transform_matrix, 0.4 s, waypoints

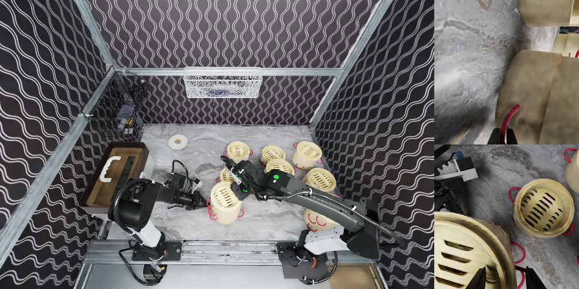R 214 -23 194, 39 36 -85, 64 -77 -3, 37. L 194 104 27, -6 -88 -47, -1 -47 88, 7. Camera -115 57 895, 62 0 -79, 0 -100 0
right matrix: 0.659 0.640 0.395 0.214 0.531 -0.768 0.359 -0.023 0.533 -0.027 -0.846 0.194; gripper: 0.037
left matrix: 0.998 -0.013 -0.058 0.194 -0.057 -0.475 -0.878 0.104 -0.016 0.880 -0.475 0.027; gripper: 0.007

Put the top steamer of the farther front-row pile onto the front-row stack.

right matrix: 0.655 0.640 0.401 0.211 0.533 -0.768 0.356 -0.032 0.535 -0.020 -0.844 0.242; gripper: 0.040
left matrix: 0.998 -0.012 -0.056 0.195 -0.055 -0.474 -0.879 0.104 -0.016 0.881 -0.474 0.028; gripper: 0.005
